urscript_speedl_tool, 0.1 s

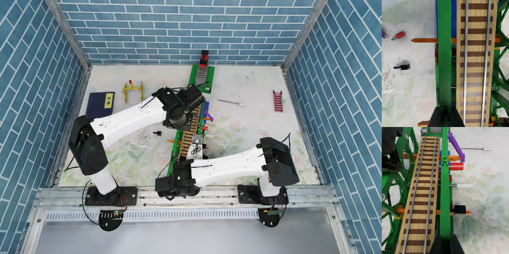R 38 713 295, 13 56 82, 99 0 -16, 11. L -27 713 416, 5 95 32, 98 0 -18, 12. Camera 890, 2 87 49, 100 -2 0

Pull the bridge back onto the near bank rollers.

speedl(in_tool([-0.013, 0.000, 0.008, 0.00, 0.00, 0.00]), a=5) # right
rq_move(255) # right
speedl(in_tool([-0.003, -0.005, 0.013, 0.00, 0.00, 0.00]), a=5) # left
rq_move(255) # left
